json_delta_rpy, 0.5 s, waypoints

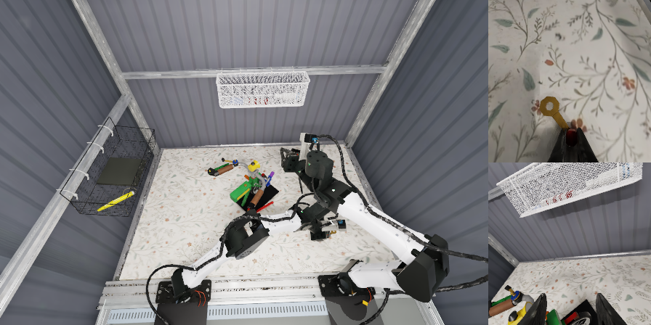R 392 -99 339, 94 29 -19, 21 -91 -34, 47. L 190 -289 14, -12 -70 -71, -99 16 0, 11. Camera -118 74 898, 64 -1 -77, -3 -100 -1

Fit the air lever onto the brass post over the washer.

{"right": {"position": {"x": -0.2, "y": 0.0, "z": -0.3}, "rotation": {"roll": 0.0, "pitch": 0.0, "yaw": -0.1}}, "left": {"position": {"x": 3.3, "y": 4.5, "z": 27.8}, "rotation": {"roll": 0.2, "pitch": 0.1, "yaw": 0.4}, "grip": 0.00}}
